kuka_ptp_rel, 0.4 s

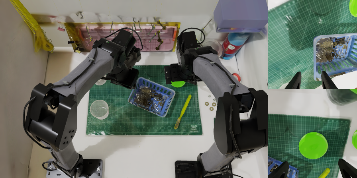R joints 11 100 68 -46 1 5, 346 -161 57, 18 4 -98, 10 -99 -2, 92. L joints -27 105 81 -60 15 -3, 303 37 87, -4 -25 -97, -41 -88 25, 37. Camera -7 -6 861, 35 3 -94, 2 -100 -3

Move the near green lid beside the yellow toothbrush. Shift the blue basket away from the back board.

R: PTP_REL {A1 -0.05, A2 0.03, A3 0.10, A4 -0.12, A5 0.01, A6 -0.04}
L: PTP_REL {A1 0.08, A2 0.31, A3 0.23, A4 -0.07, A5 0.17, A6 0.09}
L: GRIP(36.3)
